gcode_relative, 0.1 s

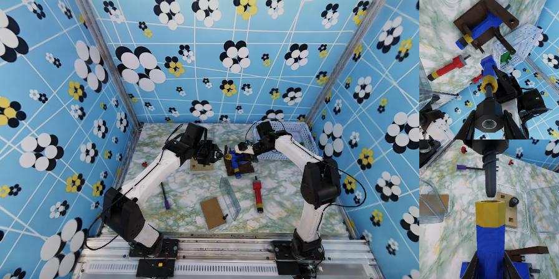R 360 -57 174, -6 82 -56, 96 21 20, 26. L 322 33 251, 31 -69 -65, 84 -12 53, 28. Camera -124 65 896, 64 1 -77, 1 -100 0

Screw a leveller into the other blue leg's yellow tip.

T1 G91 G1 X0.0 Y0.0 Z0.0 A0.0 B0.0 C0.0 S0.4
T2 G91 G1 X1.4 Y-2.9 Z-1.9 A0.0 B0.0 C0.0 S0.0
